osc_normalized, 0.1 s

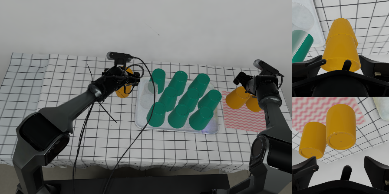R 439 -465 148, 45 -35 -82, 61 80 0, 91. L 452 70 135, 55 -2 -83, 6 100 1, 83. Camera 5 10 838, 45 -5 -89, 4 -100 8

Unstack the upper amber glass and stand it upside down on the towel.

[0.000, 0.000, 0.000, 0.000, 0.000, 0.000, -0.83, 0.000, 0.000, 0.000, 0.000, 0.000, 0.000, 0.16]
